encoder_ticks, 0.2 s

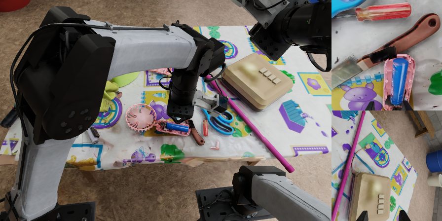R joints -7 53 66 -48 0 -54, 284 -261 305, 81 -9 -58, 40 -64 66, 35. L joints -55 121 97 -65 0 50, 236 -103 58, 2 -1 -100, -96 26 -2, 31. Camera -84 0 556, 56 -11 -82, -12 -99 6
1973,2648,2795,1500,2048,1432,35,1424,3426,3150,1309,2044,2618,31

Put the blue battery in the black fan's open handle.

1973,2648,2795,1500,2048,1432,34,1420,3434,3161,1288,2049,2626,30
